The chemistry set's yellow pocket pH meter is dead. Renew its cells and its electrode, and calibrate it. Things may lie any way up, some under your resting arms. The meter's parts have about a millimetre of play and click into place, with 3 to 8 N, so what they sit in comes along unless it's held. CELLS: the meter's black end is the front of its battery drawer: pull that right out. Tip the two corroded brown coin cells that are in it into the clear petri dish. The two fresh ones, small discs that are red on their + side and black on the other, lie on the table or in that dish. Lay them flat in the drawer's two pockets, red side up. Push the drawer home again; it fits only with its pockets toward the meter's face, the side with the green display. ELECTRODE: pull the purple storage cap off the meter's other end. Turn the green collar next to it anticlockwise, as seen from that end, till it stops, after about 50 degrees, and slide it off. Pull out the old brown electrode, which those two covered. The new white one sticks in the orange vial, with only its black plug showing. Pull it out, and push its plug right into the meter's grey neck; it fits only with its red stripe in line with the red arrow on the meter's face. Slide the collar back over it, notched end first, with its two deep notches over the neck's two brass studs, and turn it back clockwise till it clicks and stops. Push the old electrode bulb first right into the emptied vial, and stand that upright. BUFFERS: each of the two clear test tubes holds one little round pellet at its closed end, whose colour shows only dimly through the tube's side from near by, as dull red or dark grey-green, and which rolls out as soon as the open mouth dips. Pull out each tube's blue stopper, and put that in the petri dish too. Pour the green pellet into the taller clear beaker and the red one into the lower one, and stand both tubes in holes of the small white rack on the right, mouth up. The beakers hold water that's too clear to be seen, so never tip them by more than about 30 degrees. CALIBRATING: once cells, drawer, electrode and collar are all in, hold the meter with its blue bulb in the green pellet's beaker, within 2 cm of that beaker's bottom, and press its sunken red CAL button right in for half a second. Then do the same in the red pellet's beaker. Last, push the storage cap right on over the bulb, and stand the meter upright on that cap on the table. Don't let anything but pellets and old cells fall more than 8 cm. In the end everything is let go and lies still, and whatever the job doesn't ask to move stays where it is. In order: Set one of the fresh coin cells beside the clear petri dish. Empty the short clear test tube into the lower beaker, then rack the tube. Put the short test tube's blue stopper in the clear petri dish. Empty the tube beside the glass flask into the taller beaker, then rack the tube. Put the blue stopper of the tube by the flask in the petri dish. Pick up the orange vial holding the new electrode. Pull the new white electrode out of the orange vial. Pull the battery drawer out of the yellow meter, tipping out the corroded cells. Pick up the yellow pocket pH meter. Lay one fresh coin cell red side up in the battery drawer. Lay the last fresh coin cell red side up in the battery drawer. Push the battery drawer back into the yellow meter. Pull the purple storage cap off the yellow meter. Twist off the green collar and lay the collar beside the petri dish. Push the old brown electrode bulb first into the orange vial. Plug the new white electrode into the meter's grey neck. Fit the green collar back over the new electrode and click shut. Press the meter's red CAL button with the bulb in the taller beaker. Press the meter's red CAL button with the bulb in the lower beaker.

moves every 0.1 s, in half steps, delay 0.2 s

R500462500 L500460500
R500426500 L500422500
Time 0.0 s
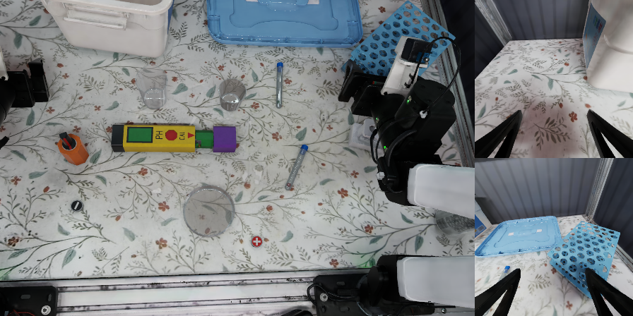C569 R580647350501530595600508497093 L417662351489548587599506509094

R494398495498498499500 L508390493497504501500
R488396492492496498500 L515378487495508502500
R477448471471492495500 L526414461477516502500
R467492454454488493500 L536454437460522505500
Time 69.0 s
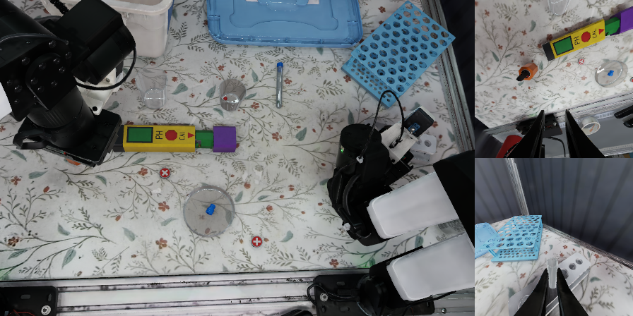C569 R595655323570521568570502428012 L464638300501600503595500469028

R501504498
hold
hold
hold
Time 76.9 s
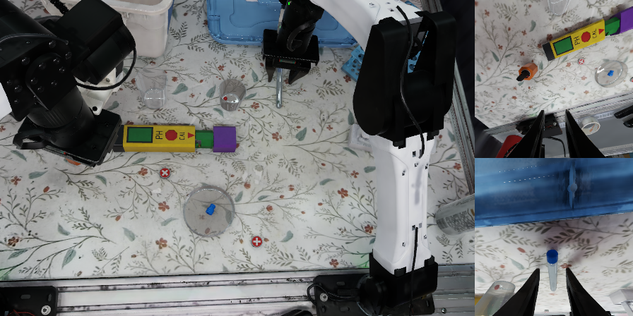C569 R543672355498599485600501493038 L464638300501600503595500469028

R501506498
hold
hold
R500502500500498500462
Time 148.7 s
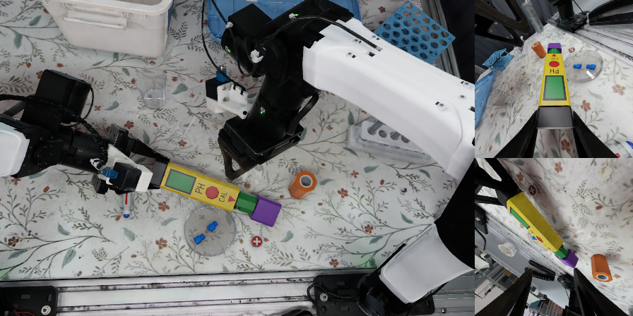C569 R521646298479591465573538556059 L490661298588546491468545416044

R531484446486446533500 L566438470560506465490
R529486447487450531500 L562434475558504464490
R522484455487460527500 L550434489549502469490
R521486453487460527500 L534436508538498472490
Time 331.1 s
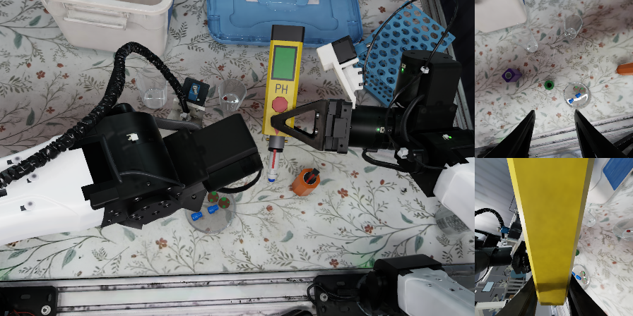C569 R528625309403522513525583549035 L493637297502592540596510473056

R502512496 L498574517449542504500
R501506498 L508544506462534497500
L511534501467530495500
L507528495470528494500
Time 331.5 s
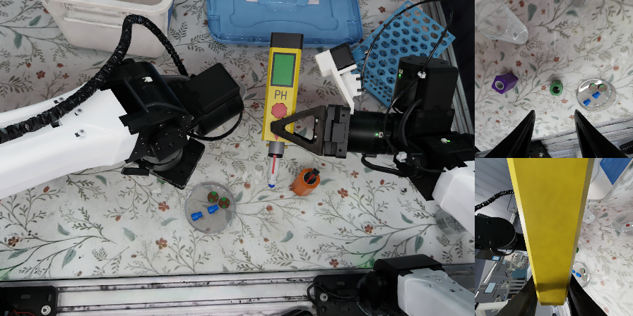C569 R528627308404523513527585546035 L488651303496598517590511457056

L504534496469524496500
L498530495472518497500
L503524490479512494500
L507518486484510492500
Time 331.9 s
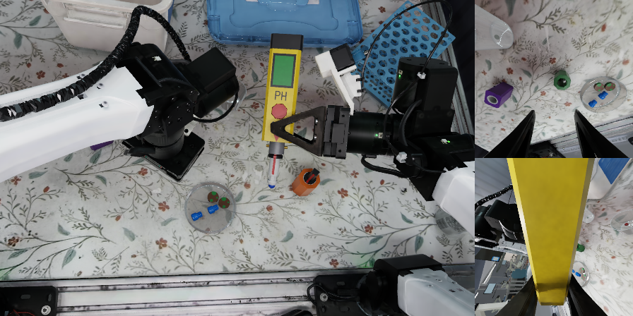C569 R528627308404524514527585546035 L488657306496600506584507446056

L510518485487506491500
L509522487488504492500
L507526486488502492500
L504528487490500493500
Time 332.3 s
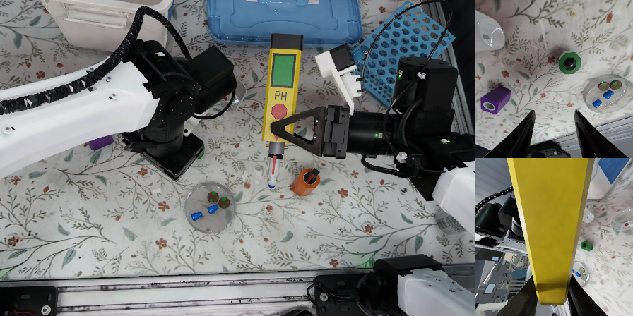C569 R528627308404524514527585546035 L488659306495600502582505443056

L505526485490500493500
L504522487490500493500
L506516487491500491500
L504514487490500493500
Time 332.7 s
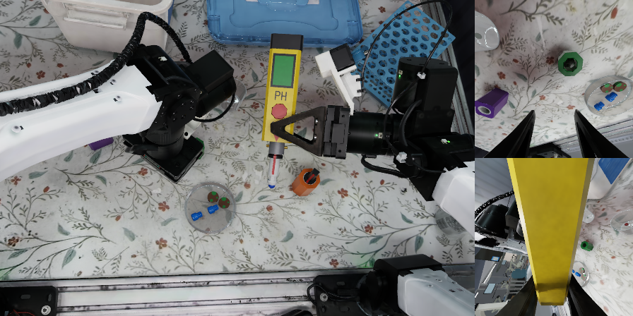C569 R528627308404524514527585546035 L488661306495600501581505442056

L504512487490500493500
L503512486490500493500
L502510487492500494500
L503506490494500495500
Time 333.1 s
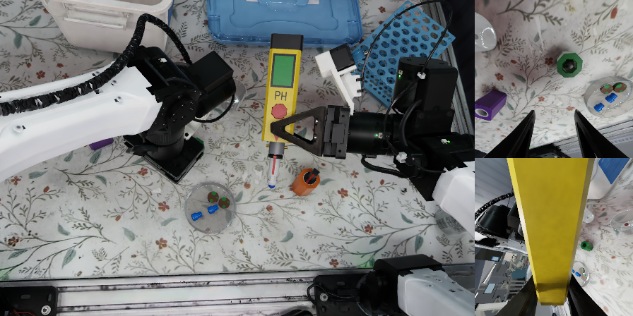C569 R528627308404524514527585546035 L488662305496600501581504442056

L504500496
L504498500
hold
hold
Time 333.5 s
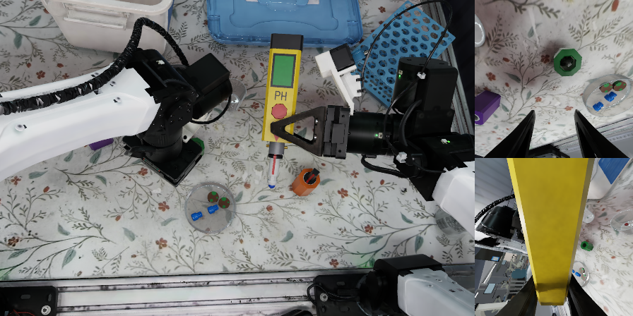C569 R528627308404524514527585546035 L489663304498600498581500442056

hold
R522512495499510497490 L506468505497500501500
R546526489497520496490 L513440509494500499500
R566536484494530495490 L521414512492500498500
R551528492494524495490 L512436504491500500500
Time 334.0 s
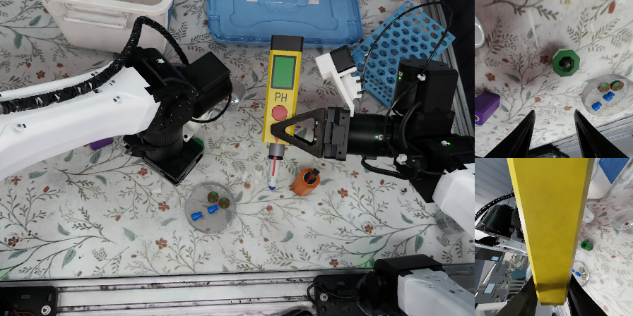C569 R529628307404524515528584546035 L489662305499600497581499442056

R525518495495512497490 L496440496488500505500
R507510499495502497490 L487438491485502508500
R504508500 L490420502486502506500
R504506502 L491434500491502504500
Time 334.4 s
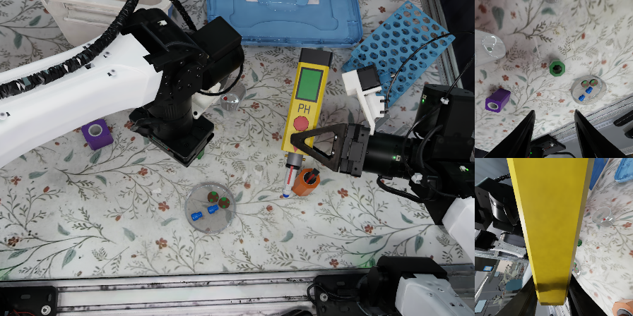C569 R537631306407526526535584542035 L493650308502600496581496442056

R504504504 L500486504496502507500
R504502506 L509538509501502512500
R504498506 L518550518504502509500
R502494505 L529560523506500505500
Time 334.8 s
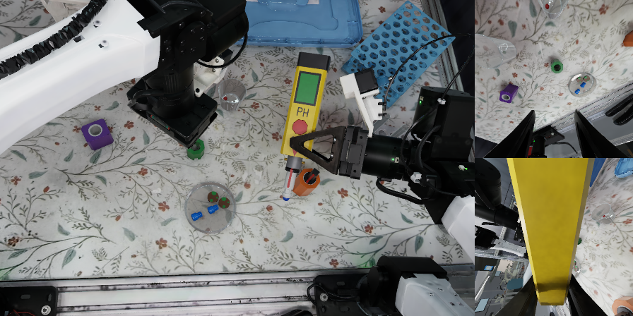C569 R537632305407527525535585540035 L494642310502600495581495442056

R502492505 L536558522507500504500
R502492505 L538556519507500504500
R500494504 L535552515507500504500
R501496503 L530540515508500502500
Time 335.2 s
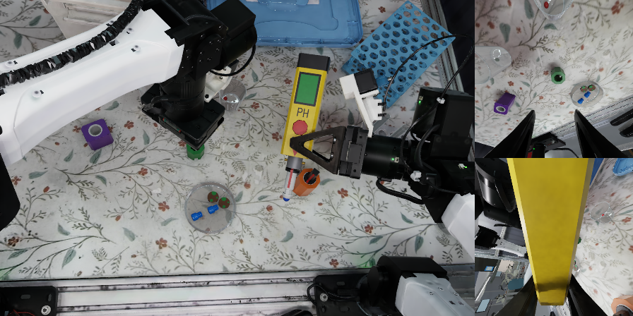C569 R537633305407527525535585539035 L497651313499600494581497442056

L521520511507498499500
L514520507506498501500
L510520503
L505526498
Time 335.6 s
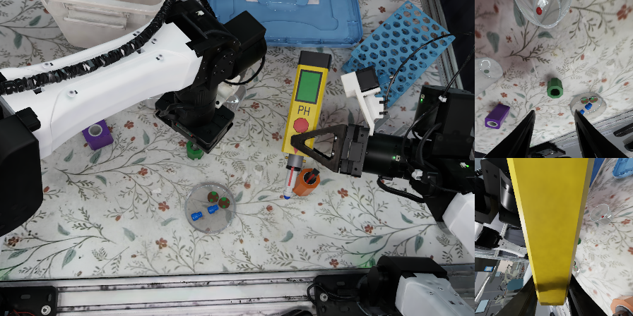C569 R537632306407527525535585540035 L500657315500600496581498441056

L504528497
L504528497
L505526498
L505526498
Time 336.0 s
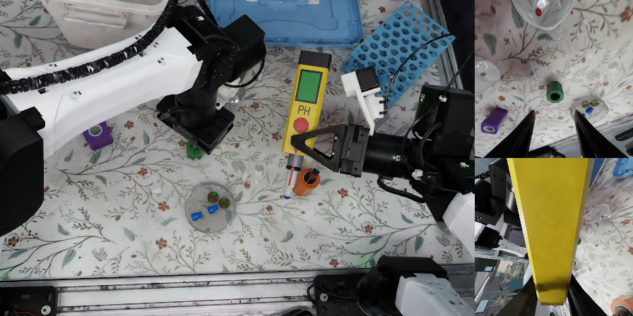C569 R537632306407527525535585540035 L501659316500600496581498442056

L505520498
L505514498
L504510497
L504508497
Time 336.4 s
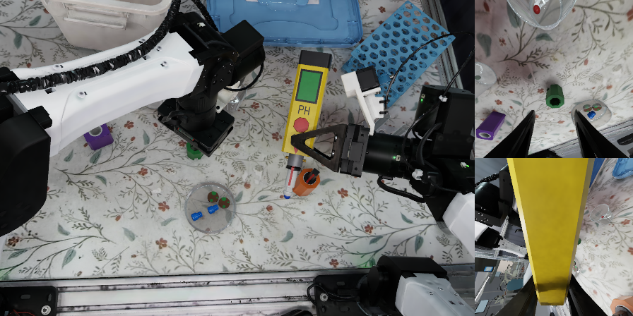C569 R537632306407527525535585540035 L501662316500600497581498442056

L503508495
L503508495
L502508496
L499506497
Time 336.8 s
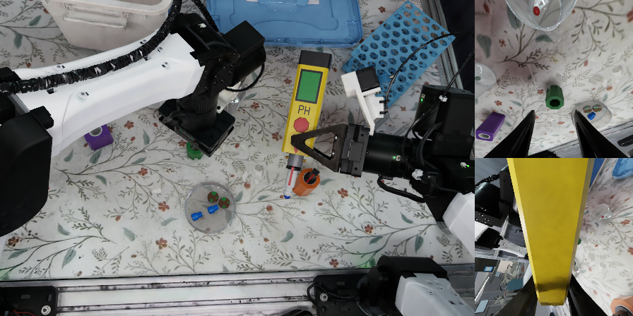C569 R537632306407527525535585540035 L501662316500600497581498442056

hold
hold
hold
hold
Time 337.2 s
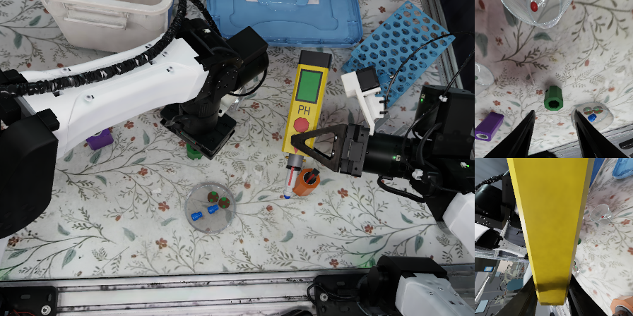C569 R537632306407527525535585540035 L501663315498600498581500442056

L499512502500494500500
L498522504500490500500
L497528505500486500500
L499522506501490498500
L501518507501492498500
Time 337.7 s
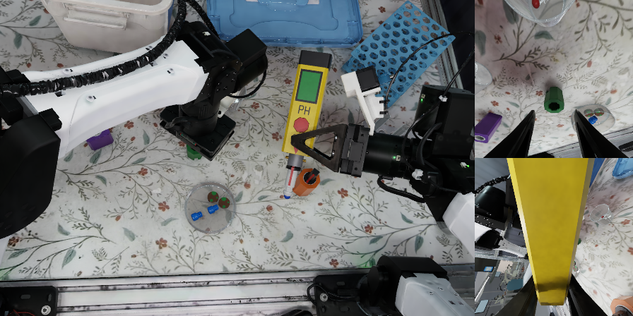C569 R537632306407527525535585540035 L501665315498600497583500444056

L501516507
L501516507
L497518505
L497518505
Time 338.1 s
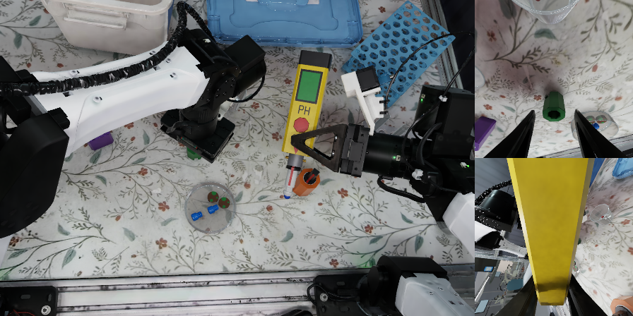C569 R537632306407527525535585540035 L501668315498600498585500447056

L498518504
L500512504
L500506504
L499502506
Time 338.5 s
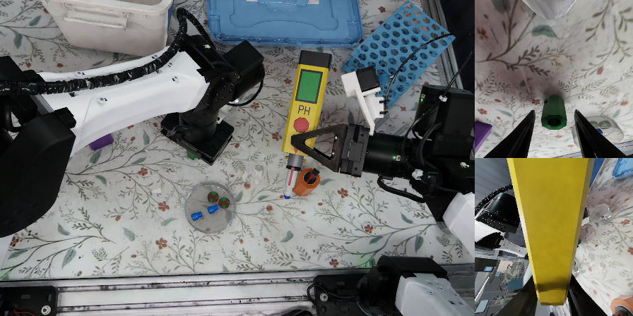C569 R537632306407527525535585540035 L501671315498600498585500447056

L497500505
L497500505
L498500504
hold
L499500502500500500460
L499500502500500500460
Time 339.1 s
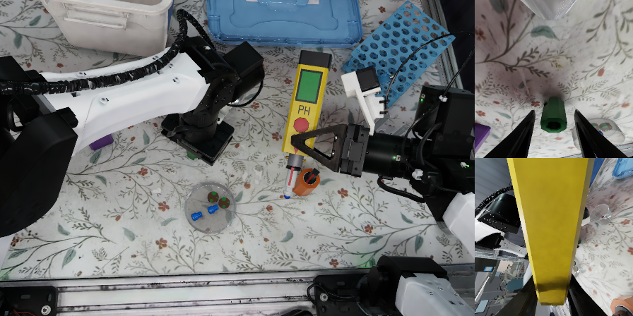C569 R537632306407527525535585540035 L501671315498600498585500447056

L499500502500500500463
L499500502500500500470
L499500502500500500470
L499500502500500500470
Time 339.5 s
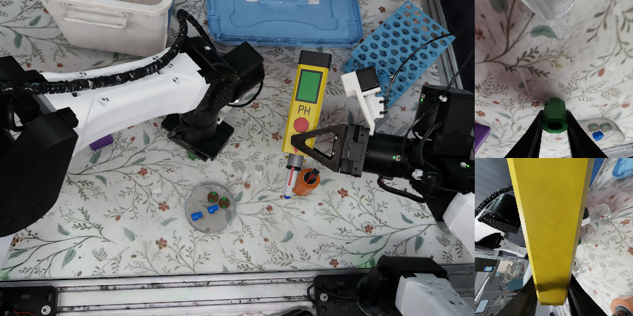C569 R537632306407527525535585540035 L501671315498600498585500447031

R495478506496508512490 L500474500
R492456512492516521490 L500450500
R488446514491520527490 L496422500506498487490
R486450515488520530490 L487402498512498477490
R488462516484520528490 L479396494514496471490
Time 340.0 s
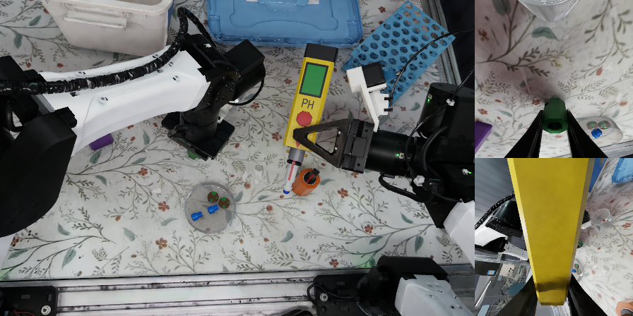C569 R537628307407522529533586538035 L501670316498600498585500447031

R488462519484522528490 L484384492518496464490
R488458519488526530490 L491386491520498461490
R488454519489526530490 L492394485517498462490
R488454519489528530490 L492396480517498462490
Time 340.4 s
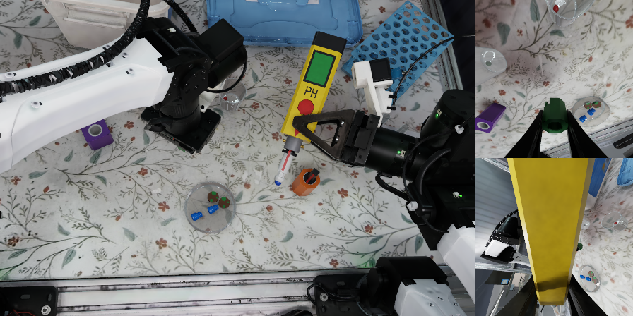C569 R534622308407513535524593529035 L496657314507600504586495450031

R491452522491530531490 L493396479520498461490
R492454521490532533490 L493394474520498461490
R499466520496528527490 L500418482516500468490
R501466521496528527490 L500418482516498468490
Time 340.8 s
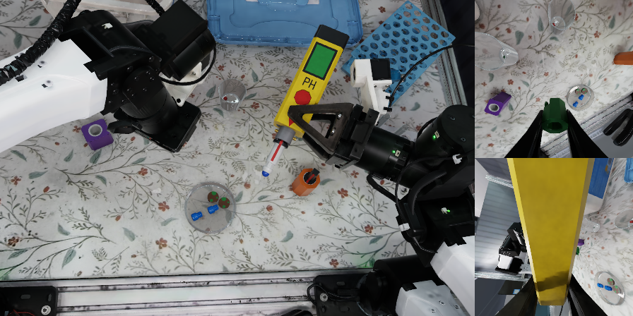C569 R531617308409505542514597520035 L492644311522597511586486451031

R501464521495530529490 L497418479514498467490
R496458518495532533490 L492406471516496463490
R501464516500528527490 L498416481516498468490
R505462521499530529490 L502414479517498466490
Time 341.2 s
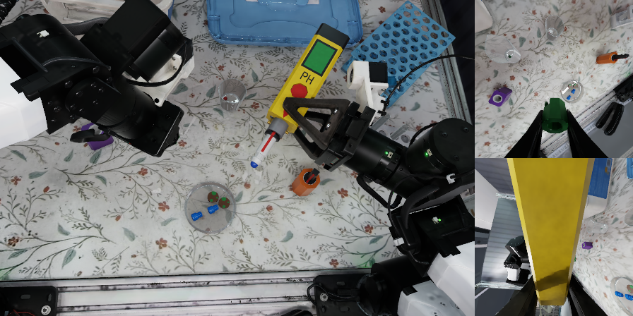C569 R528614309413499549506599513035 L490634307533593517585479451031

R507460521497534532490 L503416472517498466490
R501458516496534536490 L499410466519496462490
R503456517494536539490 L503392463523496458490
R509452522494540544490 L506388465525496454490
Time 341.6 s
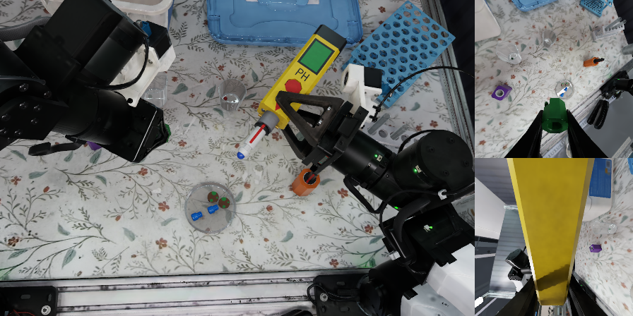C569 R525612309417495556499600507035 L487623303542587524583473452031

R514454525495540542490 L512402470523498458490
R514456525493544546490 L517402470522498455490
R514452525490546551490 L521396472526496453490
R519456521494540544490 L521412479523498458490
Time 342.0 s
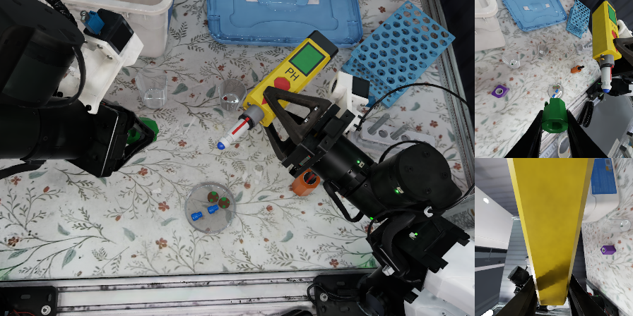C569 R521609309424490565488599501035 L485611297554577534580464452031

R525452526494542548490 L527408487527496455490
R527442527493544555490 L532408494530492453490
R523444521496536549490 L532418498527494460490
R530440515501528543490 L535416506529492456490
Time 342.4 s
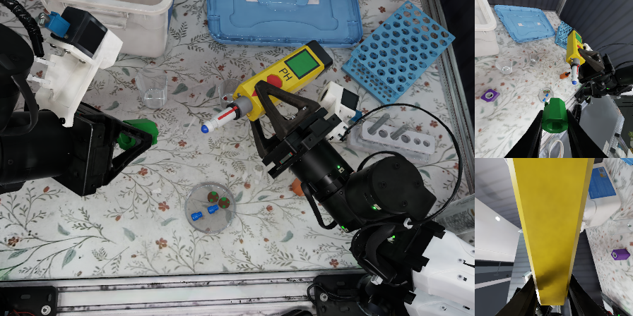C569 R518610311436488576477597496035 L486602292565565540575456451031

R538432512506524537490 L537416516529492456490
R532440507507516530490 L540422513529494456490
R523450503507512526490 L532422512527494460490
R521456499506508523490 L529426514523496467490
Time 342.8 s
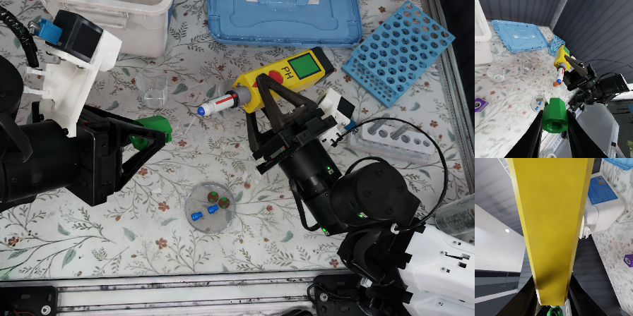C569 R518609313445485582468595496035 L490598292571554546571451449031

R517458497508506520490 L524432514519498471490
R513468497506504514490 L524442514517498475490
R506476496504500509490 L525450512515500479490
R501488498 L525456512514500480490
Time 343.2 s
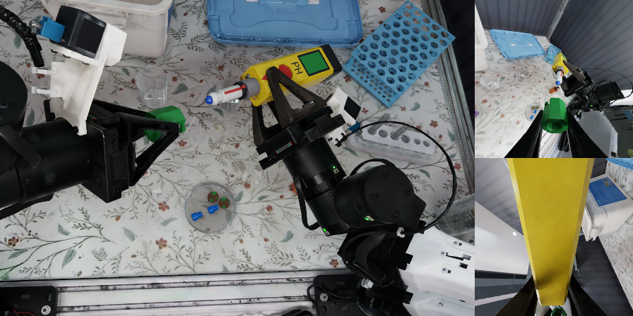C569 R520605313450480584461592499035 L493596294573547550568448448031

L526458511513502482490
R496506500 L521456506513502482490
R496508500 L516454504513502482490
R496508500 L513452502513502482490
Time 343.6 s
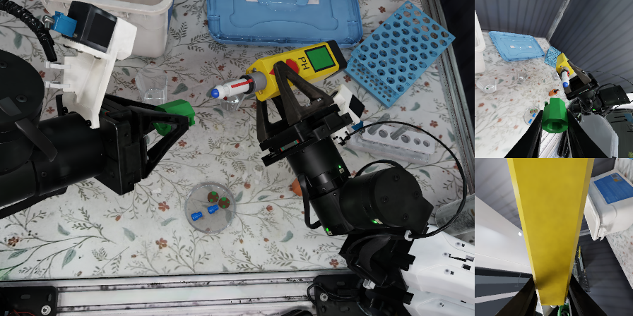C569 R521602313451476584457590501035 L496596296573546551568448449031

R496508500 L512452499513502482490
R496508500 L512454499513502482490
R496508500 L512454499513502482490
R496508500 L509456500512502484490
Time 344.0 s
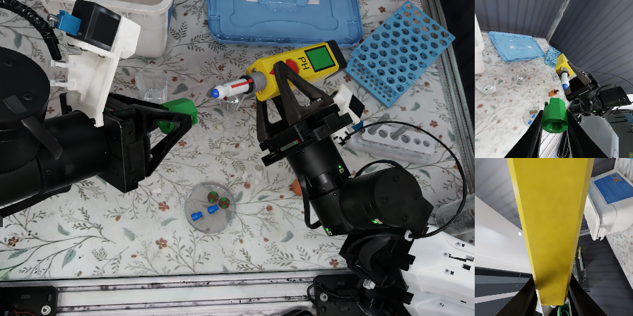C569 R521602313451476584457590501035 L496596296573545551568448448031

R497508501 L504462500509502487490
R497508501 L502472501507502490490
R497508501 L501484498504502496490
R499506502 L501492498
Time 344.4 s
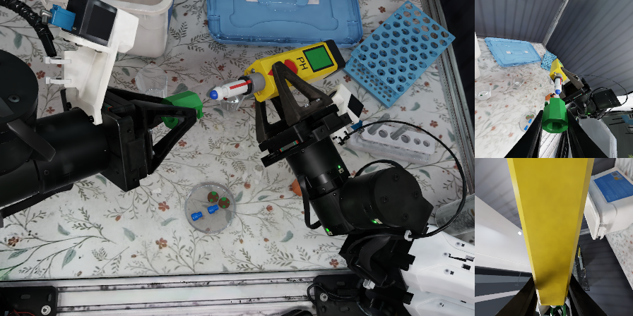C569 R521602313450476584457591500035 L497592296576539552565446446031

R500506500
hold
hold
hold
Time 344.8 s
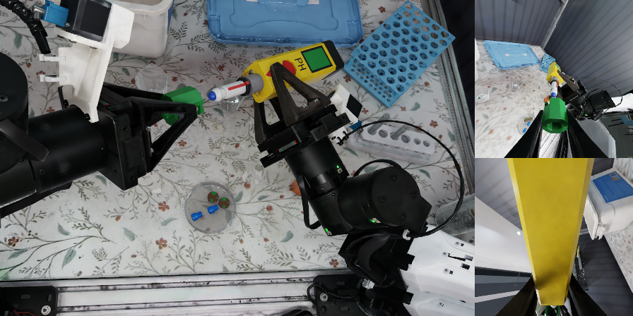C569 R520602313450477584458591500035 L498590296577536553564446445031

L507506508498498499490
L513512520495496497490
L522516524495496497490
L528520525
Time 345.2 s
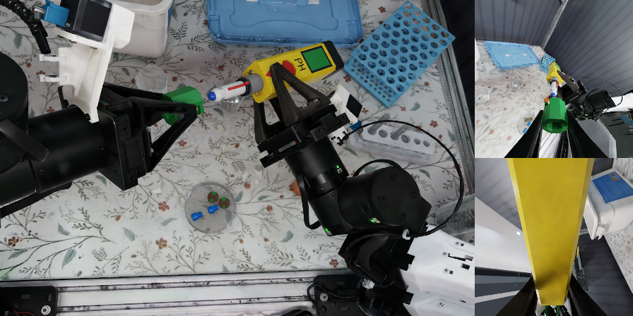C569 R520602313450478584458591500035 L498590296577536553564446445031

L526516524
L522512522
L515508519
L513506518
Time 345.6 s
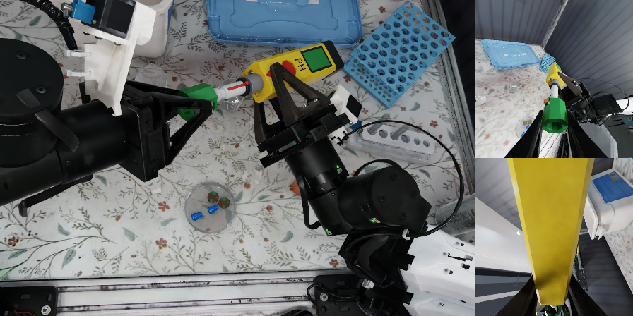C569 R520602313450478584458591500035 L502593299576537553564446446031

L513506518
L513508515
L513508515
L511506514
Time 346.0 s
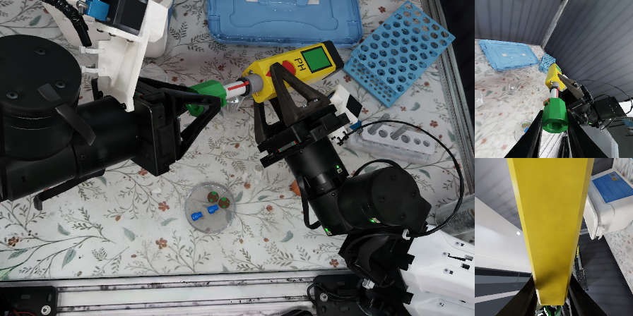C569 R520602313450477584458591500035 L504594301576537553564446446031

L511506514
L509506513
L505504512
L504502511
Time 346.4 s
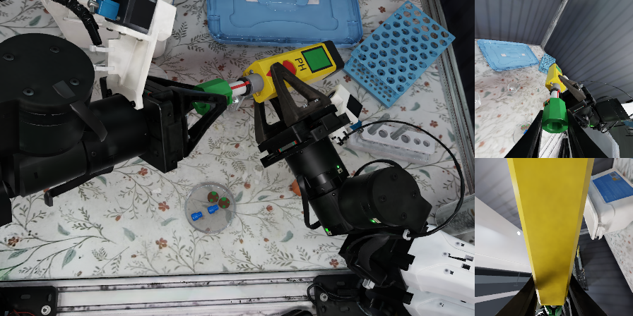C569 R520602313450477584458591500035 L505594302576537553564446446031

L503502508
L503502508
L501502507
L500502504
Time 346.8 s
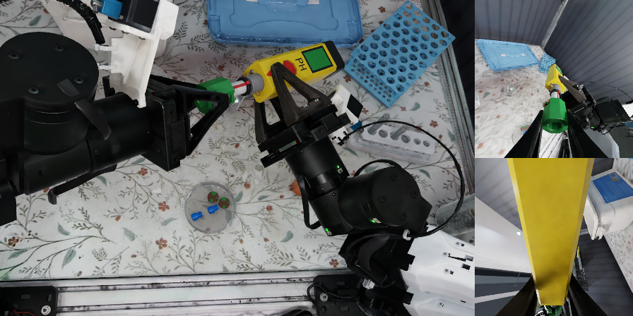C569 R520602313450477584458591500035 L506595302576537553564445446031

hold
hold
hold
hold
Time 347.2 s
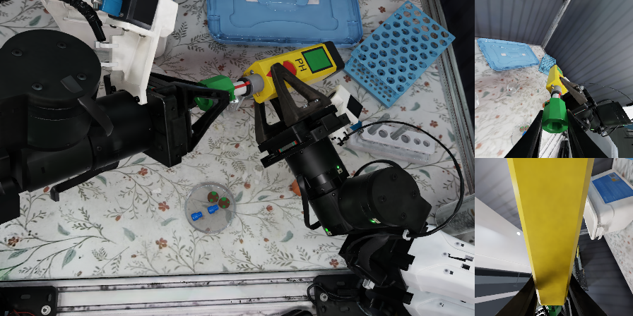C569 R520603313450478584458591500035 L506595303576537553564444447031

hold
L502502501
L503506499
L504506500
L504504500
L503506499
L503506499
L501504498
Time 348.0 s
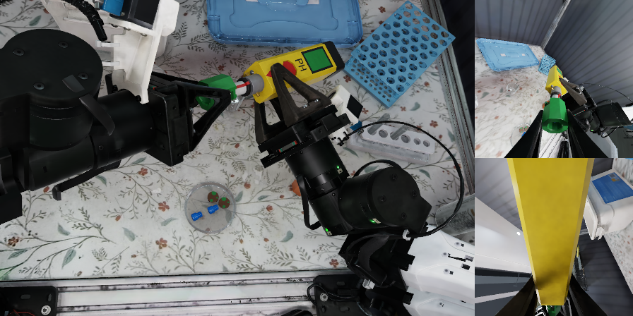C569 R520603313450478584459591500035 L506595303576537553564444447031

L501504498
L500504500
L500504500
L500504500
L501504498
L500504500
L500504500
L500504500
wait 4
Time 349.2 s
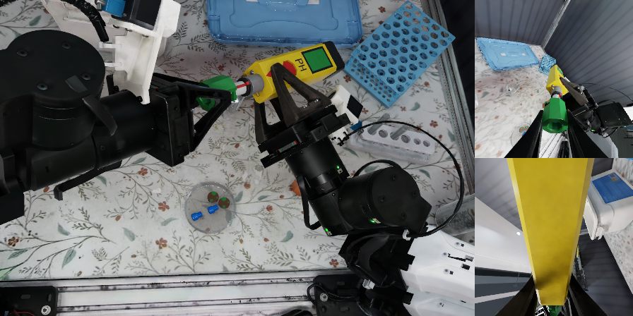C569 R520603313450478584459591500035 L506595303576537553564444447031

L504502502
L506504505500502500490
L510504507
L510504507
L513502506
L515500505
L517500506
